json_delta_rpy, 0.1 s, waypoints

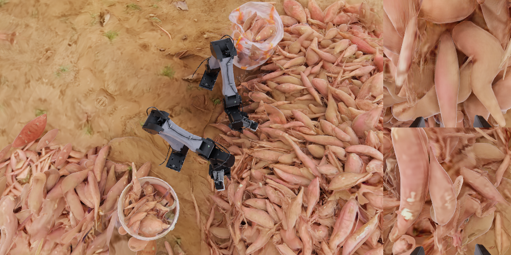R 267 -324 273, 53 -36 -77, -83 -43 -36, 47. L 276 -19 198, 54 -8 -84, -16 -99 -1, 46. Camera 184 -555 1723, -11 28 -96, 93 36 0

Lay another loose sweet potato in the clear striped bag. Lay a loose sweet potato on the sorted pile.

{"right": {"position": {"x": 2.1, "y": 0.8, "z": 3.1}, "rotation": {"roll": -0.1, "pitch": -0.7, "yaw": 0.4}, "grip": 0.52}, "left": {"position": {"x": 14.2, "y": 0.2, "z": 2.3}, "rotation": {"roll": 0.2, "pitch": -3.7, "yaw": 1.7}, "grip": 0.49}}
